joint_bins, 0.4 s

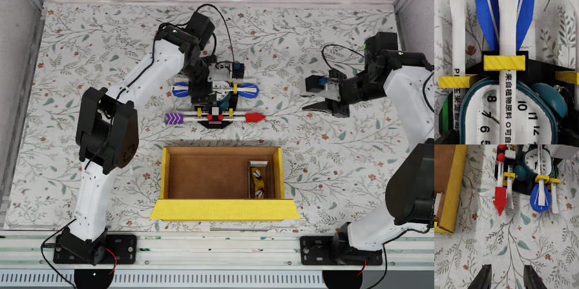R joints -5 103 81 -65 -45 -97, 344 -212 145, 10 70 -71, 99 1 15, 32. L joints -28 137 118 -60 21 61, 421 15 52, 0 -40 -92, -100 1 0, 84. Camera -6 11 867, 31 -1 -95, 1 -100 1

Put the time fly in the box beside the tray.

128 128 128 128 128 128 88 128 128 127 129 127 127 172
